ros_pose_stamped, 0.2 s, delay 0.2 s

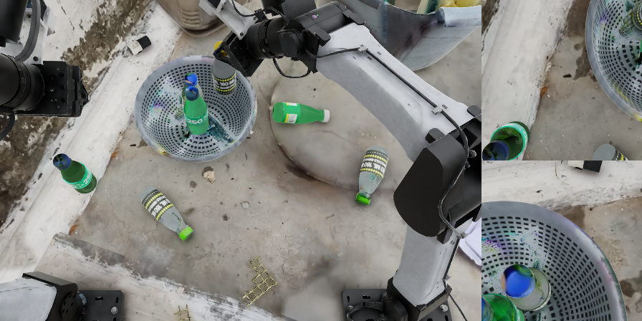R 445 18 227, 41 63 -66, 84 -54 1, 28. L 280 249 312, 46 0 -89, -2 -100 -1, 59. Camera -19 -6 742, 41 -1 -91, -1 -100 1
right_pose: {position: {x: 0.4448, y: 0.0179, z: 0.2274}, orientation: {x: -0.797, y: -0.440, z: -0.365, w: 0.194}}
right_gripper: {position: 0.0281}
left_pose: {position: {x: 0.2802, y: 0.2491, z: 0.3121}, orientation: {x: -0.971, y: 0.011, z: -0.239, w: 0.003}}
left_gripper: {position: 0.0591}

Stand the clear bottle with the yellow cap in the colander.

right_pose: {position: {x: 0.4498, y: 0.0287, z: 0.2149}, orientation: {x: -0.785, y: -0.454, z: -0.372, w: 0.196}}
right_gripper: {position: 0.0224}
left_pose: {position: {x: 0.2800, y: 0.2489, z: 0.3123}, orientation: {x: -0.971, y: 0.011, z: -0.240, w: 0.002}}
left_gripper: {position: 0.0602}
